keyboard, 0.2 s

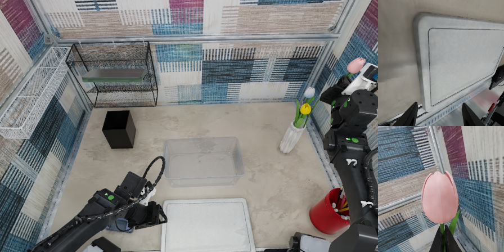R 453 439 533, 35 -11 93, 91 26 -32, 4. L -123 794 231, 53 85 -1, 85 -53 3, 53. Camera 872, -2 77 63, 100 2 0

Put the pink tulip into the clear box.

R> a18 f7 s9 k5 q4 l5 x4
